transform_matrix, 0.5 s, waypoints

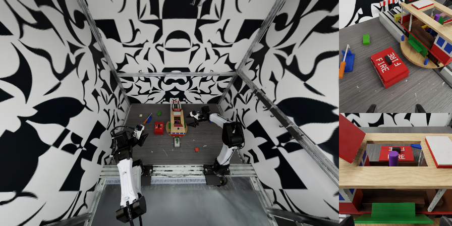R 375 -100 169, 2 94 -35, 100 -1 3, 82. L 212 255 242, 74 -49 -46, -55 -84 0, 36. Camera -116 79 904, 62 -1 -78, -1 -100 1
right matrix: -0.027 0.999 0.017 0.375 0.346 -0.006 0.938 -0.100 0.938 0.031 -0.346 0.169; gripper: 0.082
left matrix: 0.382 -0.550 0.743 0.212 -0.250 -0.835 -0.490 0.255 0.890 0.002 -0.456 0.242; gripper: 0.036

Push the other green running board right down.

right matrix: -0.005 1.000 0.027 0.370 0.360 -0.023 0.933 -0.090 0.933 0.014 -0.360 0.157; gripper: 0.083
left matrix: 0.382 -0.548 0.744 0.212 -0.246 -0.836 -0.490 0.255 0.891 0.004 -0.454 0.241; gripper: 0.037
